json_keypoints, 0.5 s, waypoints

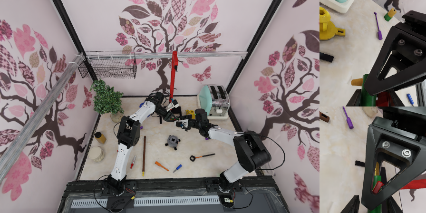R 375 -70 148, 53 73 -42, 69 -8 72, 35. L 380 -50 151, -21 -80 -56, -85 -13 51, 33. Camera -127 63 894, 65 -1 -76, -3 -100 -1
{"right": {"points": [310.7, -158.2, 199.2, 355.5, -67.8, 128.5, 393.6, -72.5, 168.3]}, "left": {"points": [405.5, 46.2, 218.0, 357.9, -53.7, 164.5, 402.8, -46.6, 137.4]}}

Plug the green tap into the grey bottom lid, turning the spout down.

{"right": {"points": [316.9, -156.3, 196.8, 375.6, -68.4, 139.1, 389.3, -70.3, 153.6]}, "left": {"points": [405.9, 46.0, 218.2, 371.9, -51.4, 156.1, 388.9, -48.7, 145.8]}}
